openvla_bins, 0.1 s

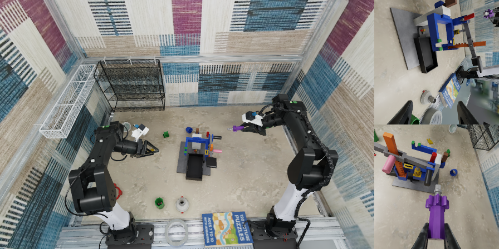R 265 16 845, -77 25 59, 3 -91 42, 18. L -152 125 816, 85 25 47, 53 -31 -79, 54. Camera 915, -2 -62 -79

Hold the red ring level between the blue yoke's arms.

133 137 132 124 121 136 0 128 128 128 128 128 128 152
